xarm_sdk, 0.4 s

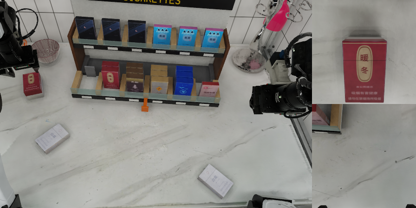R 264 -333 222, 50 -2 -87, -2 -100 1, 70. L 488 383 107, 20 6 -98, 28 -96 0, 71. Camera -120 3 742, 59 -7 -80, -5 -100 5
right.set_servo_cartesian([263.9, -332.7, 221.5, 179.3, -29.8, -0.6])
right.set_gripper_position(641)
left.set_servo_cartesian([488.2, 383.2, 107.2, -179.9, -12.0, 16.3])
left.set_gripper_position(652)

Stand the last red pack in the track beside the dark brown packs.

right.set_servo_cartesian([263.9, -332.7, 221.7, 179.3, -29.9, -0.6])
right.set_gripper_position(642)
left.set_servo_cartesian([485.4, 381.7, 108.3, -179.9, -11.5, 16.4])
left.set_gripper_position(662)
